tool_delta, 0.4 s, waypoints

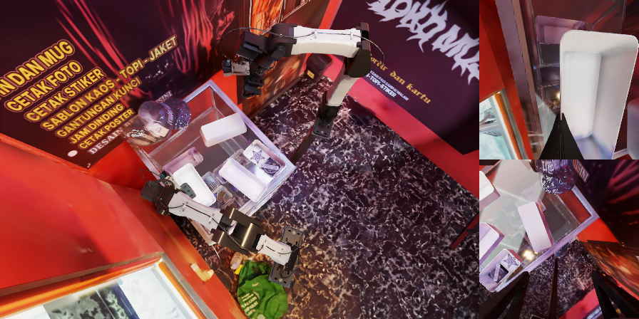R 19 805 534, -40 92 -1, -5 -2 100, 92. L -211 985 153, 3 96 29, 79 -20 58, 2. Camera 1022, 0 96 29, 100 0 0

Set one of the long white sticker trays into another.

R532469535503501486500 L499527443503509497498
